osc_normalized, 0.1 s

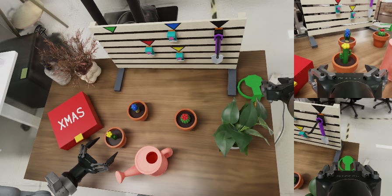R 455 -343 266, 64 12 -76, 18 -98 0, 39. L 285 192 76, 78 -45 -43, -50 -87 1, 99. Camera 162 -186 857, 36 28 -89, 11 -96 -26

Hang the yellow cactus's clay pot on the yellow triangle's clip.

[0.000, 0.000, 0.000, 0.000, 0.000, 0.000, 0.21, 0.027, -0.015, -0.018, 0.000, 0.000, 0.000, -0.95]
